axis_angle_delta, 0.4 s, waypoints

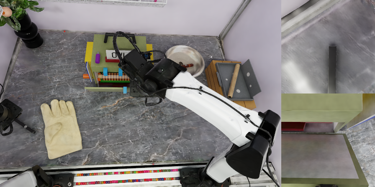R 309 -51 178, 42 0 -91, -1 -100 0, 12. L 233 452 77, 20 34 -92, 84 -54 -2, 33. Camera 12 22 734, 44 -10 -89, -5 -99 9

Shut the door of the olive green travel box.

right position: 2.9 -0.1 0.7; rotation: -0.52 0.73 0.44 2.2; gripper: 0.8
left position: 0.0 0.0 0.0; gripper: 3.2
